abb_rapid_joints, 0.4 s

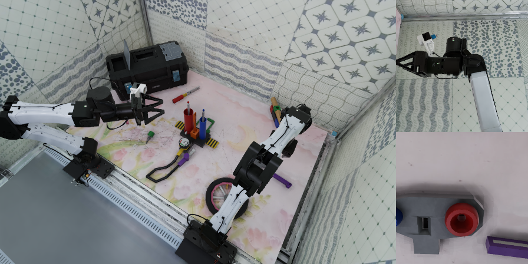R joints -9 123 113 -78 -2 -11, 425 -361 116, 4 2 -100, 5 -100 -2, 55. L joints -52 49 40 7 -6 -86, 227 50 336, 69 -73 -3, -1 -5 100, 52. Camera -131 -339 964, 46 30 -84, 54 -84 0
T_ROB_R: MoveAbsJ [-8.5,123.0,113.4,-77.5,-1.7,-11.3], vmax, fine, tool0;
T_ROB_R: g_MoveTo 55.0;
T_ROB_L: MoveAbsJ [-52.1,49.4,39.9,7.5,-5.6,-86.4], vmax, fine, tool0;
T_ROB_L: g_MoveTo 52.5;

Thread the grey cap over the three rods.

T_ROB_R: MoveAbsJ [-8.6,124.3,114.4,-79.0,0.0,-10.8], vmax, fine, tool0;
T_ROB_R: g_MoveTo 55.6;
T_ROB_L: MoveAbsJ [-51.6,48.5,38.5,10.2,-2.3,-88.6], vmax, fine, tool0;
T_ROB_L: g_MoveTo 53.7;
